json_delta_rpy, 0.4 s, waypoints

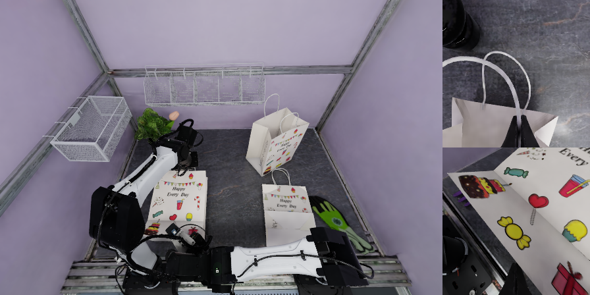R 86 192 125, 51 54 -67, 73 -68 0, 0. L 389 199 147, 39 3 -92, 12 -99 2, 3. Camera -50 57 793, 64 -1 -77, -2 -100 0

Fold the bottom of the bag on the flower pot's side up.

{"right": {"position": {"x": 27.9, "y": 1.0, "z": -4.4}, "rotation": {"roll": -1.2, "pitch": 0.2, "yaw": 0.0}}, "left": {"position": {"x": -5.9, "y": 6.1, "z": -40.6}, "rotation": {"roll": 0.4, "pitch": 0.8, "yaw": -1.0}, "grip": 0.00}}
